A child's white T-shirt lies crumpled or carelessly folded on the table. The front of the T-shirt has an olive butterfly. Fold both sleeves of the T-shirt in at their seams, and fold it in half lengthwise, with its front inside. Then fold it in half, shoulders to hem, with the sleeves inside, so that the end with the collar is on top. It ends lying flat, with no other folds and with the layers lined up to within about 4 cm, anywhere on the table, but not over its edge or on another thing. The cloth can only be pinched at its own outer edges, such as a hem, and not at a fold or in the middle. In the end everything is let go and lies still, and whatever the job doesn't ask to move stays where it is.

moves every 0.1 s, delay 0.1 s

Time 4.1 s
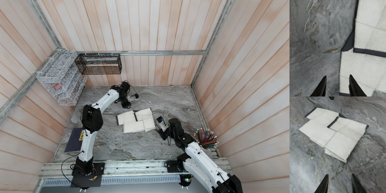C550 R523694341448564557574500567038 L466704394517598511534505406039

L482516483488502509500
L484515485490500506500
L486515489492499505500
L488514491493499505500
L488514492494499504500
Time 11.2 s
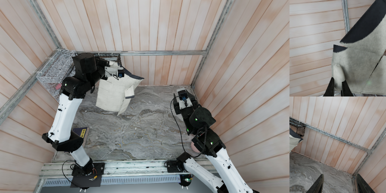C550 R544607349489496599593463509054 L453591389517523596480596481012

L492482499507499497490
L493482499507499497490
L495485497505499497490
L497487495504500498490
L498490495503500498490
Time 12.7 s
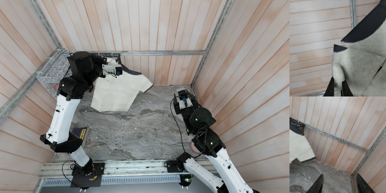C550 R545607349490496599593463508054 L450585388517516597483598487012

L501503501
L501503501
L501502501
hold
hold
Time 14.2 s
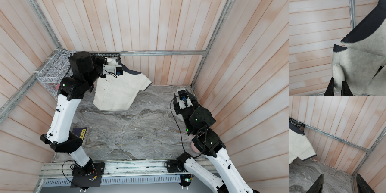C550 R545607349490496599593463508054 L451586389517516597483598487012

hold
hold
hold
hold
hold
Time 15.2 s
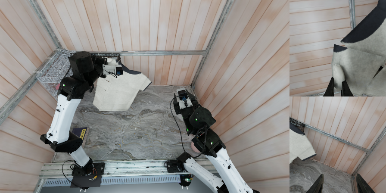C550 R544607349490496599593463508054 L451586389517516597483598486012

hold
hold
hold
hold
hold
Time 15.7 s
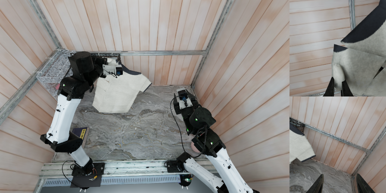C550 R544607349490496599593463508054 L451586389517517597483598486012

hold
hold
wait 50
R490504508499496497500
R480507516498491493500
R463515532496482488500
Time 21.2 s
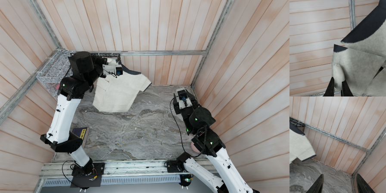C550 R543607350488496599592462509054 L451586389517516597483598486012

R451520544494475484500
R443522551494468484500
R438518552496463485500
R441512552499463490500
R444508552501465493500
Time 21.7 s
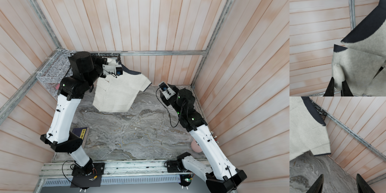C550 R523623375459519589572448545054 L451586389517516597483598486012

R452505552503472497500
R458506555503478499500
R465505548504486500500
R471502543504491501500
R476496532505495502500
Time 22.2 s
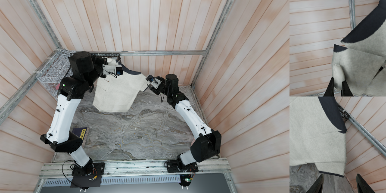C550 R508633396440525576557448563054 L451586389517516597483598486012

R477490528505497502500
R477490523505498502500
R479493522504499502500
R488495515503500501481
R496495509502501501481
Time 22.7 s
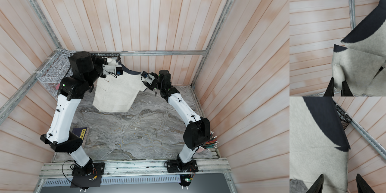C550 R499634407436523573555447564050 L451586389517516597483598486012

R500493504502501501490
R501491503502501501500
R501491503
R501491503
R501495502501501501477
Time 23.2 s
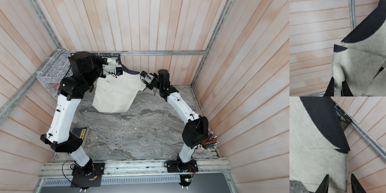C550 R498633408436521574555446564036 L451586389517516597483598486012

R501499502500501501477
R501502502500501500488
R501502501
R500503501
R500502500
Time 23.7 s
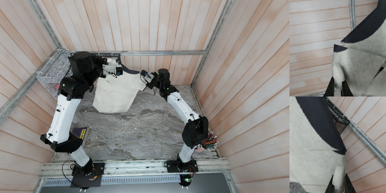C550 R499632409437521575556445563015 L451586389517516597483598486012

R500502500499500500484
R500503500499500500484
R500503500499500500486
R500503500499500500486
R500502499499500500486
R500502499
R500502500
R500502500
R500502500
hold
R500502499
R500502500
R500502500
hold
hold
hold
R500502500
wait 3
R508499494501503498490 L499502503500499503490
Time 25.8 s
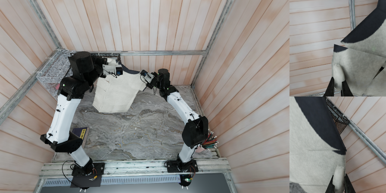C550 R499632409437521575556446563014 L451586389517516597483598486012

R516496488503506496490 L497505506501498506490
R519490493506509493490 L495510513500495504490
R519475500511511491490 L494514521499492501490
R520465511514513489490 L490514529500489496490
R519461516515514486490 L488518537499487493490
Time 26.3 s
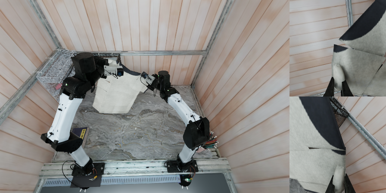C550 R502635409444524579557442558014 L450589391514518597480597485012

R519457521516515483490 L487524545498487489490
R518462525515515481490 L488529548498488487490
R516468525514515479490 L490529549498492483490
R516470525513516477490 L491528548499494481490
R514469522513515477490 L494527547499498479490
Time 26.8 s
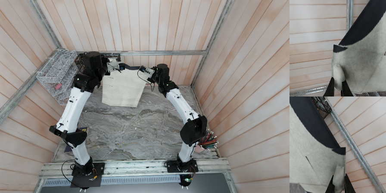C550 R508623419464519591550421536014 L445599408502521598497598479012

R513467519513515477490 L499529547499501479490
R512469516512513479490 L503527542500504480490
R511470514511512481490 L505525538500505481490
R509475510509510484490 L506520529501506484490
R508479506507508487490 L506514523502506486490
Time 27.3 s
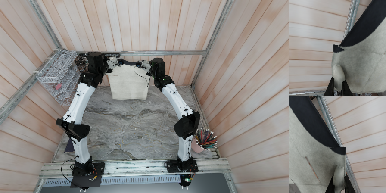C550 R510615427482515597534408520014 L444607422507520598518596479012

R506483501505506491490 L505511515501505491490
R505484499505504495490 L504506510501504494490
R504485498504502497490 L502506508501502497490
R503485498504501499490 L501508507
R502485498504501499490 L500510507
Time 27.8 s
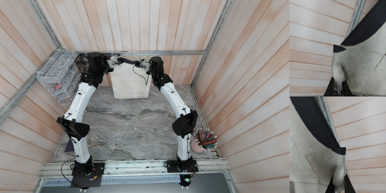C550 R511615428486515598528406518014 L445608425512518598524595480012

R502484498504501500490 L499509506
R502486498504501500490 L499507505
R501491499 L499506504
R500496499 L500504503
R500496499 L501504502
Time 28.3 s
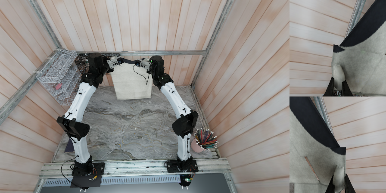C550 R511612427488513598527405516014 L445609426513517598525595480012

R500496500 L501504502
R500496500 L501503501
R500496500
R500497500
R500497500
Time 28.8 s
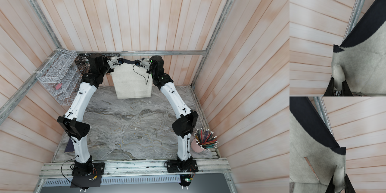C550 R511611427488512599527405515014 L445610426513518598525595479012

R500498500
hold
hold
hold
hold
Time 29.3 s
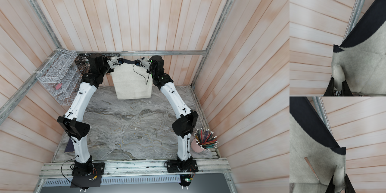C550 R511611427488511599527405514014 L445610426513518598525595479012

hold
hold
hold
hold
hold
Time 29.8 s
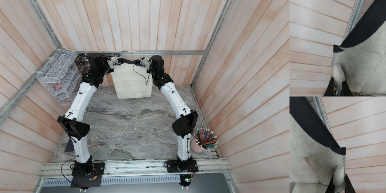C550 R511611427488511599527405514014 L445610426513518598525595479012

hold
hold
hold
hold
hold
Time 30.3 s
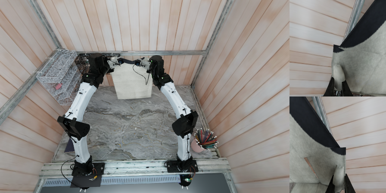C550 R511611427488511599527405514014 L445610426513518598525595479012

hold
hold
hold
hold
hold
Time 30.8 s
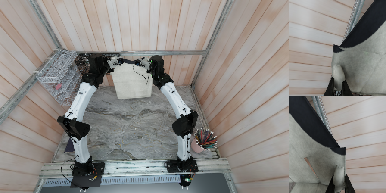C550 R511611427488511599527405514014 L445610426513518598525595479012

hold
hold
hold
hold
hold
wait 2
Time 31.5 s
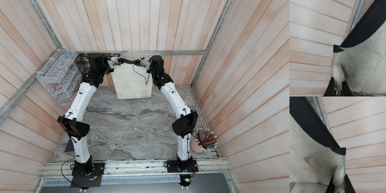C550 R511611427488511599527405514014 L445610426513518598525595479012

hold
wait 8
R500501492501500501490 L499499493504500500490
R501502485503501501490 L499498485509500501490
R501508472503500502490 L499496471513500502490
R504503459504500503490 L498475458520499502490
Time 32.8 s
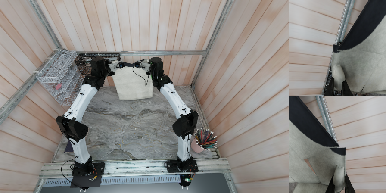C550 R510618426487515598526405518014 L444622425512524596522594474012

R506497447506499505490 L500466446524499500490
R508496441507499506490 L500469440524499499490
R508509438506499506490 L498488437522499498490
R507523438504499505490 L497504438519498498490
R506539436501499503490 L497520436516498497490
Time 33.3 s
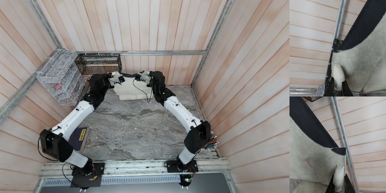C550 R510627403483514598528406518014 L445629402513510599518598487012

R506547435500500502490 L497527435515498496490
R507552434500500502490 L496532433514498495490
R509553434500500502490 L495534434513498494490
R510555435499500502490 L494537435511498494490
R510557436499500502490 L494540435508499494490
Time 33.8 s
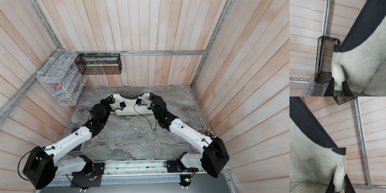C550 R510653375478521595524407526014 L447655374515507599516598491012

R509555441499500501490 L493538441505500494490
R510554446498500501490 L493536447503500494490
R511540461499503501490 L493523461500499492490
R511529472499505502490 L493516472498498492490
R511514487500506502490 L493503486499497492490
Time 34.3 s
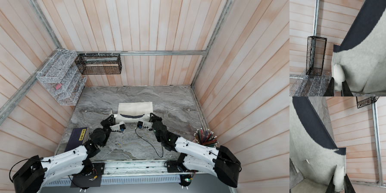C550 R510673354474525593521407531014 L447673353520508598518598489012

R511507494501505502490 L494502493499497495490
R511503498501504501490 L495504498499497498490
R509504498 L497503498
R508505498 L498503498
R507506498 L499502498
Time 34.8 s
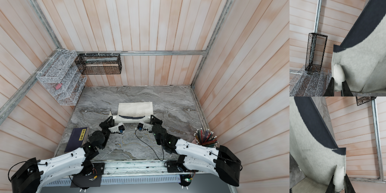C550 R511674353476524594524408530014 L445673352518507598521597489012

R506505498 L499502499
R504503499
R502501500
hold
hold
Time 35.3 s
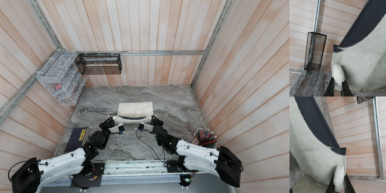C550 R513675352477524594524407529014 L445674352517508598522597489012

hold
hold
hold
hold
hold
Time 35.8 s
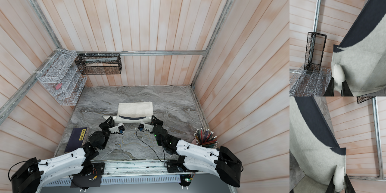C550 R513675352477524594524407529014 L445674352517508598522597489012

hold
hold
hold
hold
hold
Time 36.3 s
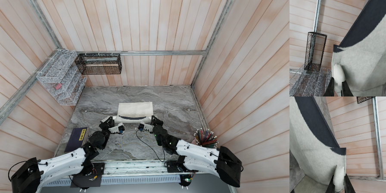C550 R513675352477524594524407529014 L445673352517508598522597489012

hold
hold
hold
hold
hold
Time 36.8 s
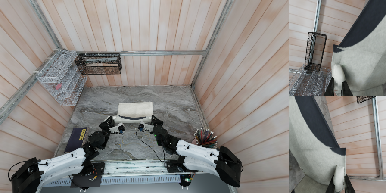C550 R513675352477524594524407529014 L445673352517507598522597489012

hold
hold
hold
hold
hold
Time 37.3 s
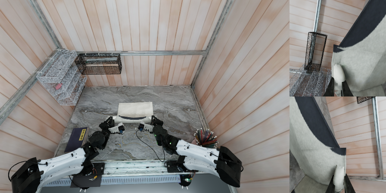C550 R513675352477524594524407529014 L445673352517507598522597489012

hold
hold
hold
hold
hold
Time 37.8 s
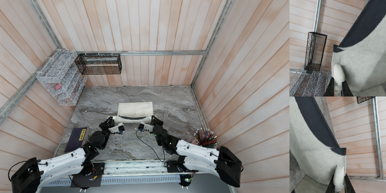C550 R513675352477524594524407529014 L445673352517507598522597489012

hold
hold
hold
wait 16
R500500500500500500509 L500500500500500500509
hold
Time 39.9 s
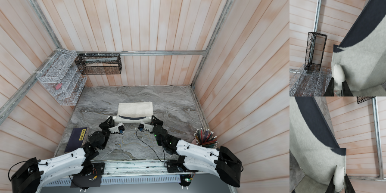C550 R512675352477524594524407529014 L445673352517507598522597489012

hold
hold
hold
R499503496498501500500 L500502499496502500500
R499507493497502500500 L501504497493503499500
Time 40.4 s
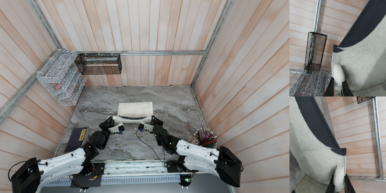C550 R512675352477524594524407529014 L445673352517507598522597489012

R499517484494502500500 L500512493488506502500
R499525477493502501500 L501519489484509505500
R500534471491501502500 L501522486484511507500
R503539468491501503500 L500525484484512507500
R497539469490502503500 L493527485484512509500
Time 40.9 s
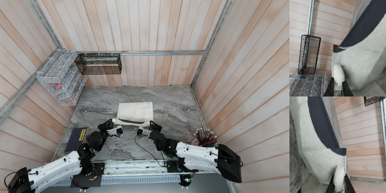C550 R509683344473531591523410537014 L445676347525518595518596477012

R491537471490502504500 L486527487484511510500
R484536473489503504500 L481525487485510511500
R482535473489503504500 L482525486486511511500
R480531473490504504500 L484524485487512511500
R476525474490504506500 L486523484488512512500
